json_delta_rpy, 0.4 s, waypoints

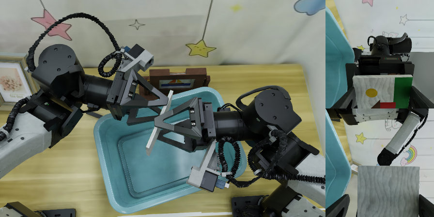R 169 -22 282, 1 100 -2, 2 2 100, 94. L 210 -22 288, -31 -95 -1, 0 -1 100, 79. Camera 59 -5 726, 32 -5 -95, -6 -100 3

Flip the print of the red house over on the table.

{"right": {"position": {"x": -1.0, "y": 0.1, "z": 0.4}, "rotation": {"roll": 0.4, "pitch": -0.1, "yaw": 0.2}, "grip": 0.64}, "left": {"position": {"x": -0.8, "y": -0.9, "z": -1.5}, "rotation": {"roll": 0.3, "pitch": 0.4, "yaw": -0.2}, "grip": 0.64}}
